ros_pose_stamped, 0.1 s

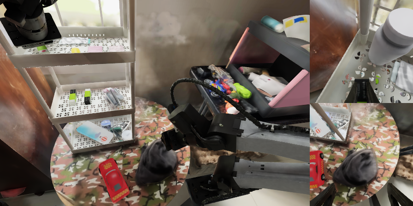R 185 -186 251, 54 14 -83, 24 -97 -1, 80. L 392 212 519, 65 32 -68, 46 -89 1, 15. Camera -89 -7 745, 66 -22 -72, -21 -97 10
right_pose: {position: {x: 0.1845, y: -0.1860, z: 0.2511}, orientation: {x: -0.949, y: -0.116, z: -0.292, w: 0.040}}
right_gripper: {position: 0.0801}
left_pose: {position: {x: 0.3919, y: 0.2123, z: 0.5188}, orientation: {x: -0.891, y: -0.219, z: -0.387, w: 0.087}}
left_gripper: {position: 0.0151}

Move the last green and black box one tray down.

right_pose: {position: {x: 0.1845, y: -0.1862, z: 0.2508}, orientation: {x: -0.949, y: -0.115, z: -0.292, w: 0.040}}
right_gripper: {position: 0.0803}
left_pose: {position: {x: 0.3920, y: 0.2123, z: 0.5224}, orientation: {x: -0.889, y: -0.221, z: -0.393, w: 0.082}}
left_gripper: {position: 0.0111}
